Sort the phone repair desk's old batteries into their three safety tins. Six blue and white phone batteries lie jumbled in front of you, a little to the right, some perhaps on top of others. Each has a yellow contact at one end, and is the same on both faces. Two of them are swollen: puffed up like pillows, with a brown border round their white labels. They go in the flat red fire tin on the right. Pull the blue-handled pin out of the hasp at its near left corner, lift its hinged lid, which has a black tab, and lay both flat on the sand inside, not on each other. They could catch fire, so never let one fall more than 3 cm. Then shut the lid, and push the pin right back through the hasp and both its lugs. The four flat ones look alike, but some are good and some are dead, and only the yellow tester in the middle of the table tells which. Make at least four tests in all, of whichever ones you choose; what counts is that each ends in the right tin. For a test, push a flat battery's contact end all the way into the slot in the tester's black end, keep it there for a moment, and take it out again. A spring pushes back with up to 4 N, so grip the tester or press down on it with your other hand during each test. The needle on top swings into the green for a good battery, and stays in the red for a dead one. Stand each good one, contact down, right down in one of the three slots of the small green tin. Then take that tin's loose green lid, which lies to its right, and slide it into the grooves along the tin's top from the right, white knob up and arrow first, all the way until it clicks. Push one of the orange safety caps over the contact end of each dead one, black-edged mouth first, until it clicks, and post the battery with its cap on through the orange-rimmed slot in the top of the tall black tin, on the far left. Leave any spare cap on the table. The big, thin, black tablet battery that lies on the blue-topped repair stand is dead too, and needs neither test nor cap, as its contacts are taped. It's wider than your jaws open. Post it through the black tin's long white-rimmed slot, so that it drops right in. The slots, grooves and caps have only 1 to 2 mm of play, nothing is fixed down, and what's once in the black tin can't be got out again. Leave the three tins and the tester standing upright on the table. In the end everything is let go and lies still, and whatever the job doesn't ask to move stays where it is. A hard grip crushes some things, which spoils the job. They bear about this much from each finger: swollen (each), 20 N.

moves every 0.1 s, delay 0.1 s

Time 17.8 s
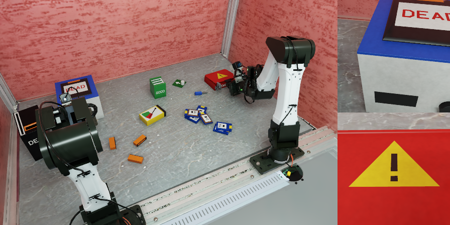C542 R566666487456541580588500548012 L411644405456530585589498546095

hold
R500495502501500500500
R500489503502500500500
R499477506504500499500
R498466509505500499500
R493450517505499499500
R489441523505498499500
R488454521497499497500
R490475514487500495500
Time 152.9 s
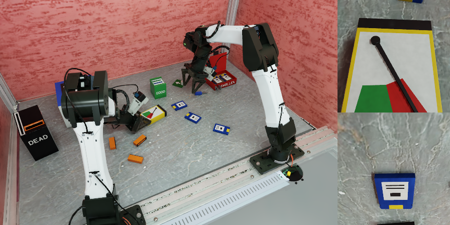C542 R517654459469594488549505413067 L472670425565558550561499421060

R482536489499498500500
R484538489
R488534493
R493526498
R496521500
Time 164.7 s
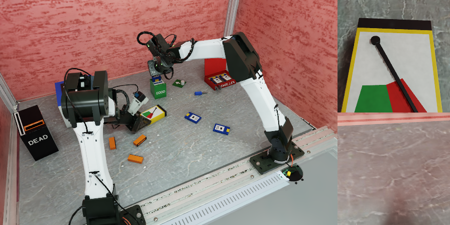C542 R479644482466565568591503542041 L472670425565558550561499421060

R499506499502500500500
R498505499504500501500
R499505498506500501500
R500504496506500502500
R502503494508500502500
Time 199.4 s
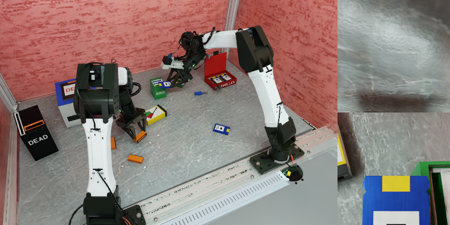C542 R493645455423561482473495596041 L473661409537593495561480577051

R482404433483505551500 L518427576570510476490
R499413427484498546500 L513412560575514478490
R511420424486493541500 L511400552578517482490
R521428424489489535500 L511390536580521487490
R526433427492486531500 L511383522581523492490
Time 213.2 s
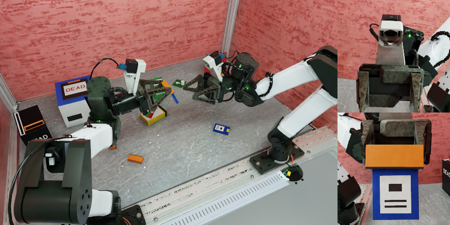C542 R511607391411490455454508588062 L497599384591491540539489409051

R501496499
R501497499
R500498500
hold
hold
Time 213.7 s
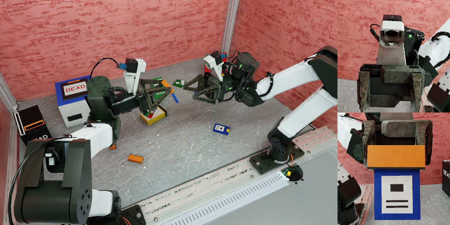C542 R512607391411489455454508588062 L497599384591491540539490409051

hold
R495510513494508493500 L485507516495490500490
R490522526487517485500 L469513533491479501490
R489543537480526473500 L448515545488469502490
R490560543475531464500 L436515549487465503490
R504570544476537455500 L426516543487463504490
R519575543479540448500 L423518537487463504490
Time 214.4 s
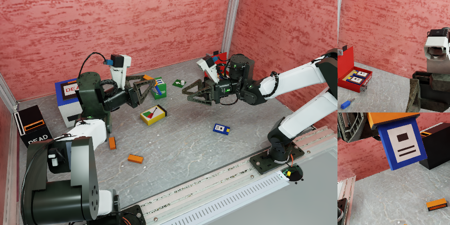C542 R508620402402510480485536592062 L478601399571498570569483430051

R542570533485538445500 L420522527485464504490
R559568521489534443500 L419523520484465504490
R576564507492528442500 L418524510484465505490
R586558497494523442500 L418525502483466505490
R590543490496517446500 L419527492481467505490
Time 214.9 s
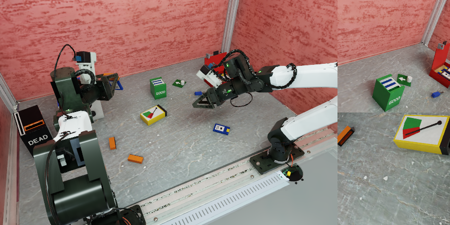C542 R525640413425565514548537580062 L445606407529515595594480474051

R590530486498513450500 L420526484481467505490
R580516485500509458500 L423526475480468504490
R569506486501506465500 L426528467479469504490
R551501489502503475500 L431526459479470503490
R536498493502501482500 L435522455480472502490
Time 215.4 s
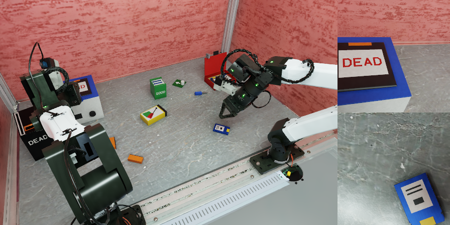C542 R551647409464591521569511571062 L414612398485537592596485522051

R522498495501500489500 L441521446481472501490
R512497497501499493500 L444520440481472500490
R506496498501498496500 L458514451484478500490
R503496499501498497500 L471506464487485501490
R502495500 L487501483492493501490
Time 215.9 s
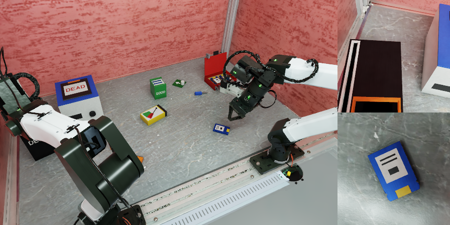C542 R556648408472593521571505571062 L392616379454553571582495557051

R501495500 L496503493495498500490
R501496500 L500505497
L501504499
hold
hold
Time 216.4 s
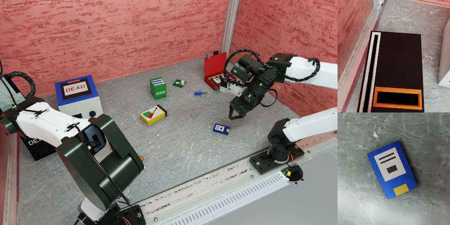C542 R556647408473594522570503572062 L391617377453557568581497558051

hold
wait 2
R492505504496481492506 L491483512509500508490
R485510509492462483506 L482468523517500515490
R481516515488461481500 L481476531520501516490
R482521516486468483500 L485493534519502513490
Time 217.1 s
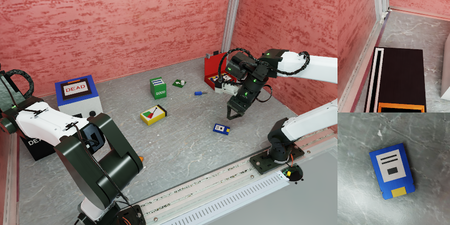C542 R553649411484598511551499586067 L386612381447545572581501559051

R490514508490481492500 L493515528513502507490
R494503502495489499500 L496523522509502503490
R499499497497495501500 L498517513507501502490
R501499497497498501500 L499511509505500501490
R501499497 L501505505504500501490
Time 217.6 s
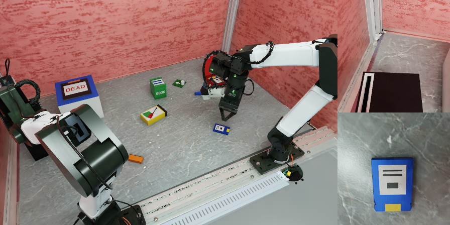C542 R550653413491600502536501593067 L384620388448537577583499556051

R501500496 L502503504503500501490
R502501496 L503504502
R501501497 L503506502
R501501498 L504507501
L504508501
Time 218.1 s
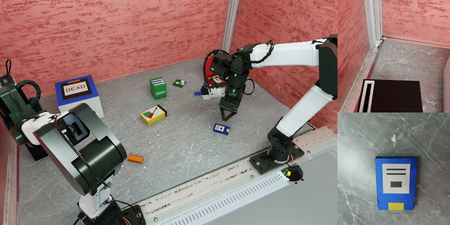C542 R550653412490599500536504593067 L383620389447535577583500556051

L503507501
L502503501
hold
hold
hold
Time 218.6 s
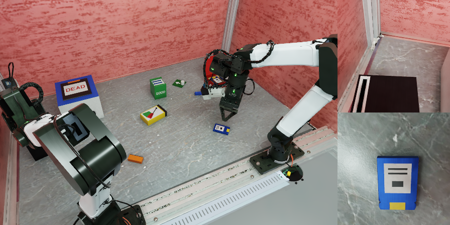C542 R550653412490599500536504593067 L384621389448535578583498556051

hold
hold
R500508500 L499499501502500501490
R499515500 L497498502503500503490
R497528501 L497505502503500503490
R494538502 L497512502502500502490
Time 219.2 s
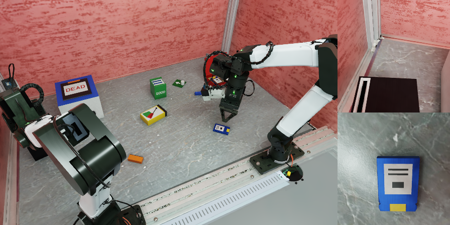C542 R551656412490600499536504593067 L384622390447533578583499556051

R493537504 L498518501
R492532505 L499519501
R491523507504500503500 L499519501
R491520506503500503500 L499519500501500501490
R493518504503500502500 L499514501
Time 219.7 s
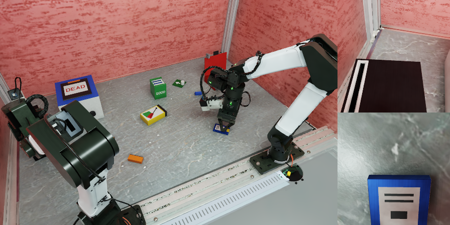C542 R550668412491600499536504593067 L384633389448535578582498557051

R495518503 L498509501
R496515502 L498506501501500501490
R496512502 L499509501
R497508502 L500509500
R498506501 L500508500499500500490
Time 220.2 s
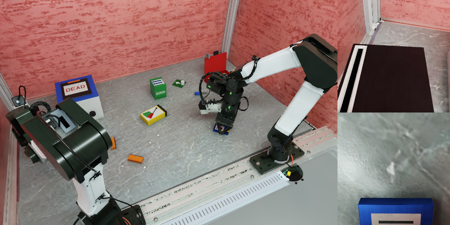C542 R549671413489599500536504593067 L384638389448535578582498557051

R499505499 L499503500
R500505499
R500504499
R500504499
R500502500
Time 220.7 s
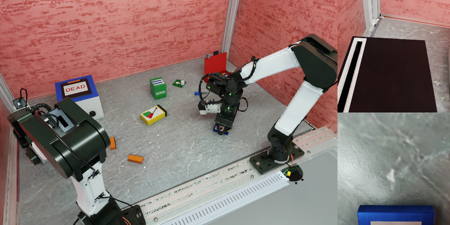C542 R549672413489599500536504593067 L384638389448535577582498557051

hold
hold
hold
hold
hold
R500500499499500500494 L499499501500500500533
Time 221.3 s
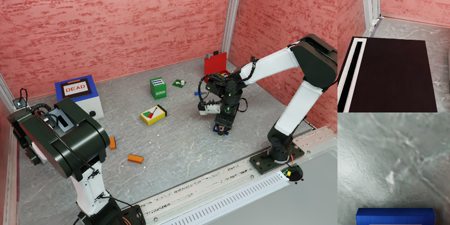C542 R549673413490599501536503593067 L384638389448535578582498557051

R500500499499500500494 L500499501500500500533
R500500499499500500487 L500500501500500500522
R500500499500500500487
R500499500500500500487
R500499500500500500487
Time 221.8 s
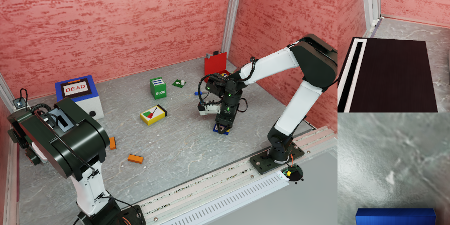C542 R549673413490600501536503593048 L384638389447535577582498557083

R500499500500500500487 L501492498501500501500
R500500500500500500487 L501484495502500502500
R500500500500500500487 L504465490504500505500
R500499500500500500494 L506447485506500508500
R500499499500500500494 L515450492503504505500
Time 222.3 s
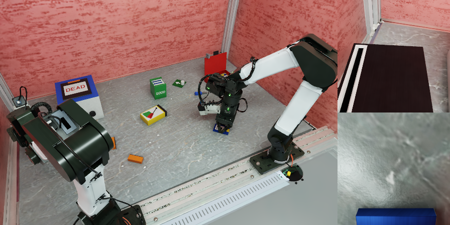C542 R549673413490600501536503593041 L385631388446530578582500557083

R500499500500500500494 L523466500499509501500
R500500500500500500504 L542506524489522494500
L557537541481532490500
L573548553480542493500
L579546553482547497500
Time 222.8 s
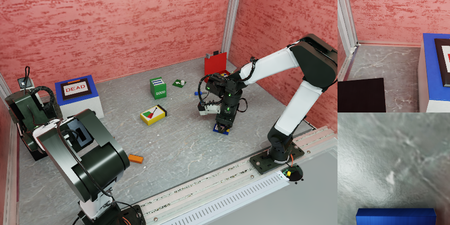C542 R549673413490600501536503593042 L401628400472538588596504529083

L584537545487549501500
L586529541491551503500
L589525533495551503500
L591526527496551501500
L591528517497548499500
